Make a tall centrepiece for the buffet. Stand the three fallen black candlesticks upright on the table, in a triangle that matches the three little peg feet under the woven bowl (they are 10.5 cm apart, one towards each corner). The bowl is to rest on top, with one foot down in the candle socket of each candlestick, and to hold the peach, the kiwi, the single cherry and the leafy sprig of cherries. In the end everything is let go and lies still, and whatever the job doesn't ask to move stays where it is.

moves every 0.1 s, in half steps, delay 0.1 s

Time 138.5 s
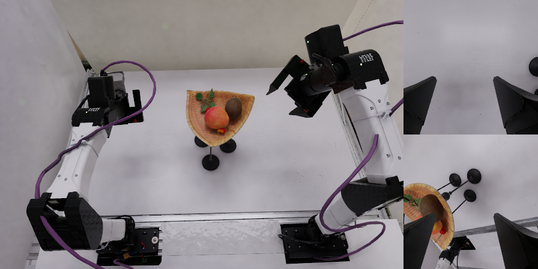C560 R555647355485583554576545453087 L435674365502569572599490507087

R576510542492524499500
R566514533490520500500
R555516525490516498500
R545514521492512499500
R545512523492514499500
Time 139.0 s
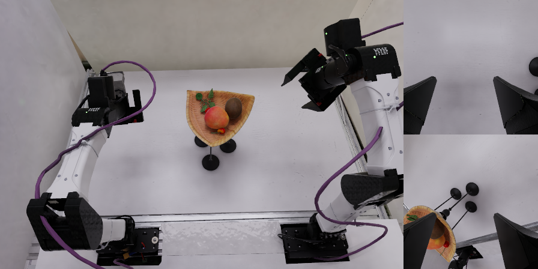C560 R565647360491583555570545444087 L435674365502569572599490507087

R545514523492512499500
R537514520492510501500
R532516515492508501500
R523514510492506501500
R519512511494506501500
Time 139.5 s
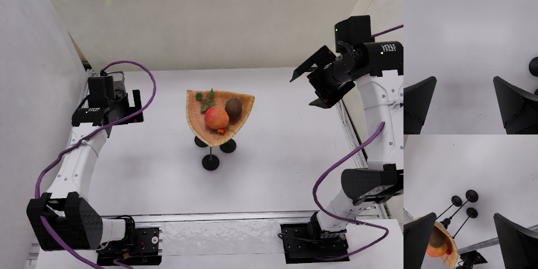C560 R571647363495583556566545439087 L435674365502569572599490507087

R518512513494506501500
R522514516494506499500
R525514518494508499500
R523514518494506499500
R518512517494506499500
